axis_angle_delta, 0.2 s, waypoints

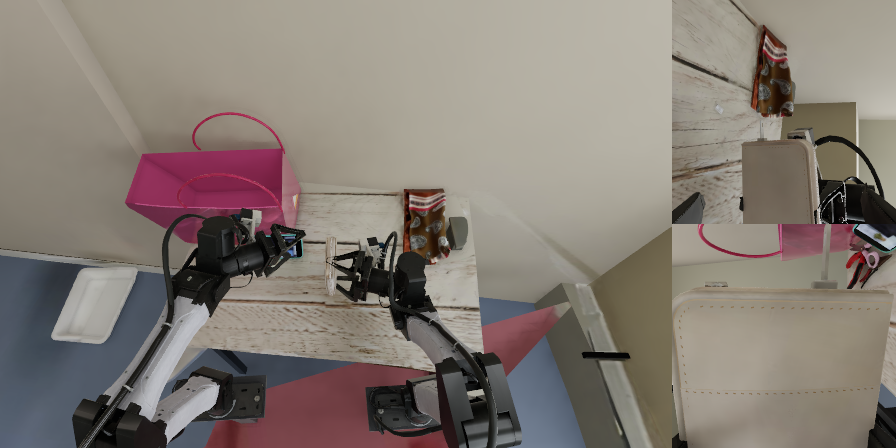R 255 -25 210, 23 97 -5, -10 -3 -99, 80. L 293 67 256, 54 -75 -38, 5 -41 91, 92. Camera -108 -47 944, 56 2 -83, 4 -100 0

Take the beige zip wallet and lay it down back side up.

right position: -0.2 0.6 1.5; rotation: 0.23 -0.70 0.68 5.0; gripper: 7.4
left position: -0.4 -1.2 0.1; rotation: -0.89 0.05 -0.45 3.4
